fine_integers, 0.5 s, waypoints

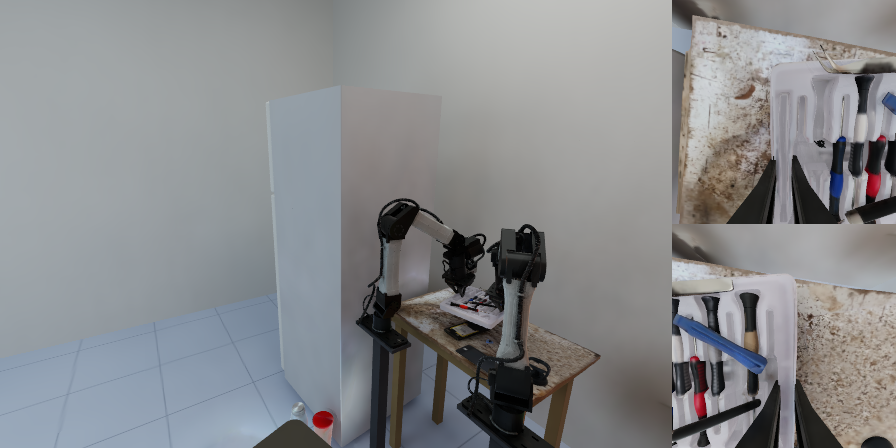R 366 15 84, 35 9 -93, 18 -98 -3, 13. L 340 183 88, 34 6 -94, 17 -99 -1, 15. Camera -649 -558 648, 49 84 -24, 86 -51 0
36591,1514,8441,-30199,-2627,-5658,1344,33989,18288,8761,-30484,-2593,-5382,1480

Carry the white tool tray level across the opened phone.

32800,13330,6914,-30854,-225,-5011,728,32359,30394,7044,-30917,-225,-5089,903
